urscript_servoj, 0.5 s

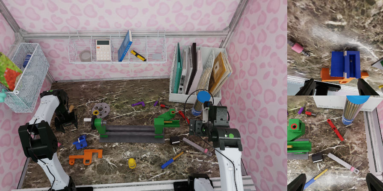R joints -6 57 72 -72 0 0, 229 -330 257, 54 -5 -84, -10 -99 -1, 93. L joints 8 115 96 -87 2 -13, 316 342 99, -27 -7 -96, 34 -94 -3, 64. Camera -88 -45 979, 57 -3 -82, -5 -100 0
servoj([-0.1086, 0.9907, 1.2637, -1.2544, -0.0023, 0.0025]) # right
rq_move(0) # right
servoj([0.1338, 2.0126, 1.6829, -1.5123, 0.0330, -0.2242]) # left
rq_move(80) # left

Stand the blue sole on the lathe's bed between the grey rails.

servoj([0.0808, 2.0734, 1.7088, -1.5723, 0.0936, -0.2725]) # left
rq_move(82) # left
